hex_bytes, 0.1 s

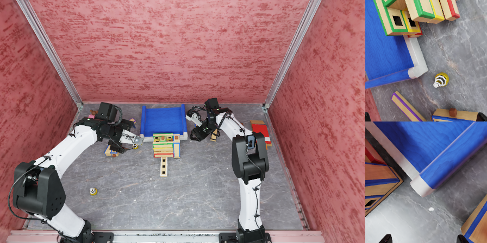R 67 815 587, -48 85 20, 62 17 76, 58. L -234 738 512, 34 86 39, -28 49 -83, 95. Camera 893, 0 77 64, 100 0 0

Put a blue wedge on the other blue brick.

80784D8077677EC8A767575E7C181476D79E787000
